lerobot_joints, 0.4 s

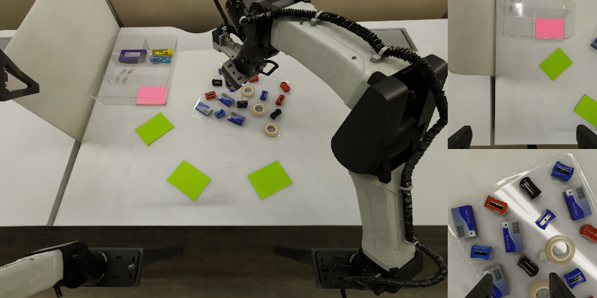R joints 29 137 130 -61 -5 -12, 477 -29 108, 29 26 -92, 67 -74 1, 50. L joints 12 77 99 -84 6 11, 278 354 308, 48 0 -88, 0 -100 0, 94. Camera 59 -7 541, 42 2 -91, 0 -100 -3
{"right_j1.pos": 29.0, "right_j2.pos": 136.6, "right_j3.pos": 130.3, "right_j4.pos": -61.3, "right_j5.pos": -4.6, "right_j6.pos": -12.2, "right_grip.pos": 53, "left_j1.pos": 12.1, "left_j2.pos": 77.2, "left_j3.pos": 99.1, "left_j4.pos": -83.8, "left_j5.pos": 5.7, "left_j6.pos": 10.5, "left_grip.pos": 100}

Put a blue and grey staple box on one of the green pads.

{"right_j1.pos": 29.6, "right_j2.pos": 141.7, "right_j3.pos": 131.0, "right_j4.pos": -57.1, "right_j5.pos": -7.1, "right_j6.pos": -16.4, "right_grip.pos": 52, "left_j1.pos": 12.1, "left_j2.pos": 77.2, "left_j3.pos": 99.1, "left_j4.pos": -83.8, "left_j5.pos": 5.7, "left_j6.pos": 10.5, "left_grip.pos": 100}
